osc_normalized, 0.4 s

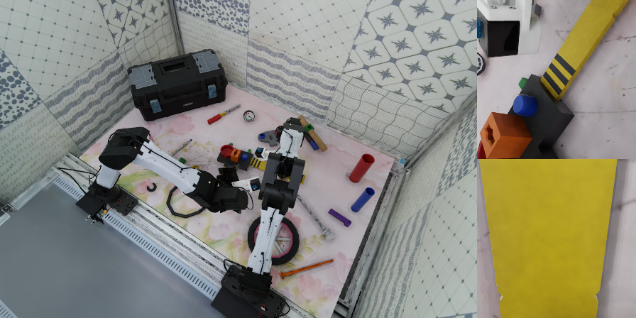R 431 -182 19, 2 -1 -100, 99 16 2, 40. L 283 -77 87, 87 3 -49, -37 -60 -71, 91. Camera -131 -339 964, 46 30 -84, 54 -84 0

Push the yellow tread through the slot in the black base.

[-0.007, 0.057, 0.002, -0.001, 0.009, 0.003, 1.00, 0.000, 0.000, 0.000, 0.000, 0.000, 0.000, -1.00]
